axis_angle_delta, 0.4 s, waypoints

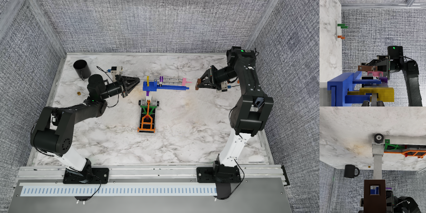R 375 -220 203, 7 73 -68, -100 6 -4, 20. L 381 72 221, 43 -90 -1, -1 -2 100, 8. Camera -144 -15 923, 48 -2 -87, -1 -100 2

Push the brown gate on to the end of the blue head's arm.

right position: -0.7 0.2 0.2; rotation: 0.52 0.80 0.29 2.2; gripper: 0.0
left position: 0.0 0.0 0.0; gripper: 0.8
